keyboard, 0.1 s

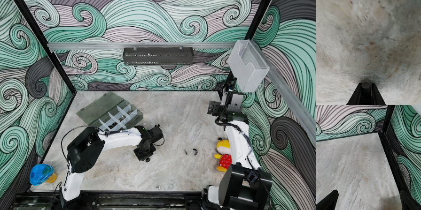R 320 621 506, 16 64 76, 98 0 -21, 92. L -75 852 339, 0 100 0, 83 0 56, 15. Camera 866, -1 76 64, 100 1 0

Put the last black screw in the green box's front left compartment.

L> a3 r12 e1 x15
